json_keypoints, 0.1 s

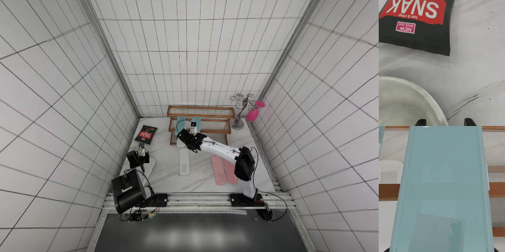R 368 25 197, 77 -12 -63, -11 -99 6, 73. L 307 401 67, 84 5 -55, -1 -100 -9, 30. Camera -127 61 889, 65 0 -76, 0 -100 0
{"right": {"points": [275.3, 40.3, 271.7, 372.8, 71.3, 193.7, 362.7, -20.6, 199.6]}, "left": {"points": [206.6, 395.3, 132.4, 306.7, 375.8, 64.2, 307.0, 426.0, 69.0]}}

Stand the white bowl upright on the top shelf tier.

{"right": {"points": [313.2, 46.6, 270.3, 408.9, 74.5, 194.9, 404.3, 4.5, 195.7]}, "left": {"points": [208.9, 395.0, 128.1, 309.8, 377.0, 61.1, 310.0, 425.3, 66.1]}}
